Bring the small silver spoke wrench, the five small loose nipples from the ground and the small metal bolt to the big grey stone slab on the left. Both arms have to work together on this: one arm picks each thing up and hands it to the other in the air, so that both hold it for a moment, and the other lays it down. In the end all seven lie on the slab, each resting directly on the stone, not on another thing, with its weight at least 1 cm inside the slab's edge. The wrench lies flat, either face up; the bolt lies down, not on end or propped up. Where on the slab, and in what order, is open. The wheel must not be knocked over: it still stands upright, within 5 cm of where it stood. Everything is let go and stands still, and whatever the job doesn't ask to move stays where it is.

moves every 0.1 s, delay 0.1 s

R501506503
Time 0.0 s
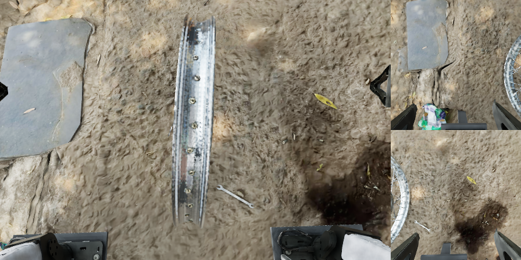C571 R587599309500587549600499503092 L408600304499588548600499502092

R502512506498501500500
R503521511497502501500
R504528515497503501500
R504536516496504502460
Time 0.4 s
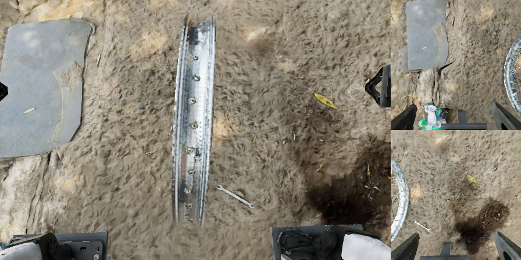C571 R587605311499588547600499503092 L408600304499588548600499502092

R504539514495505502460
R504540512495506502460
R504541510495506501472
R504542508495506501483
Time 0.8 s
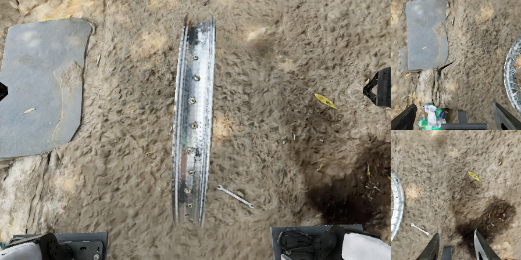C571 R589621316500591542600501498027 L408600304499588548600499502092

R503542506495506501500
R502542503495506501500
R501542501495506501500
R500543499495505501500
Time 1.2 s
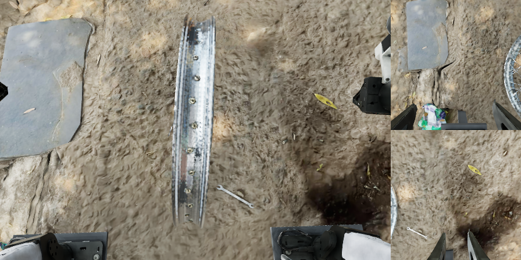C571 R590634316501593537600502494025 L408600304499588548600499502092

R499543498495505501500
R498543495494505501500
R498542493495505501500
R498541491495505501500
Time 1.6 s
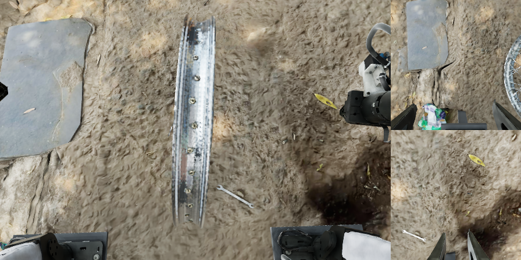C571 R590649315501595532599502490025 L408600304499588548600499502092

R497541489495505501500
R497540487495505500500
R497540485495505500500
R497539482495505500500
